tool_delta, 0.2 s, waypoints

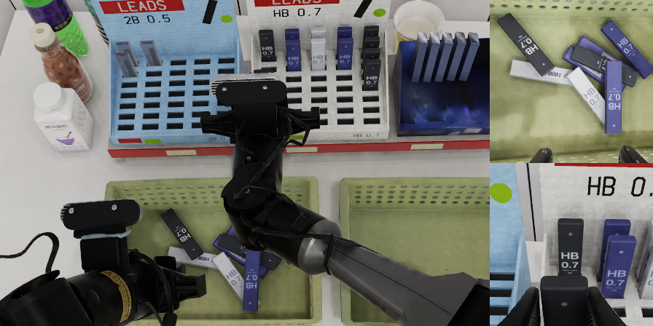R -50 711 475, 2 31 95, 100 -1 -2, 19. L -158 681 212, 21 88 43, 98 -20 -5, 30. Camera 879, -9 89 45, 99 10 0

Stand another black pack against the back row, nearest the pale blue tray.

R504500511499501500488 L500500500500500500499
